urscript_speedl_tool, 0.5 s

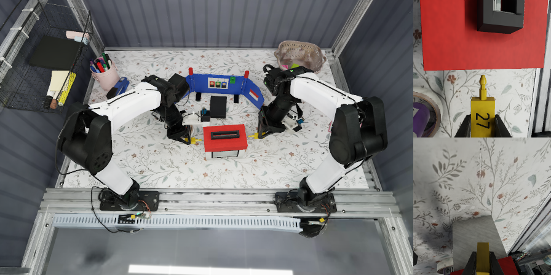R 183 740 409, -33 91 -26, 6 -25 -97, 9. L -77 741 392, 36 91 -22, 7 -26 -96, 21. Camera 840, -1 88 47, 100 1 0

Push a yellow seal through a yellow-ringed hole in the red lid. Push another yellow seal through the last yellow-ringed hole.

speedl(in_tool([-0.011, 0.000, 0.003, 0.00, 0.03, 0.01]), a=5) # right
rq_move(255) # right
speedl(in_tool([0.011, -0.001, 0.001, -0.01, -0.02, -0.01]), a=5) # left
rq_move(255) # left
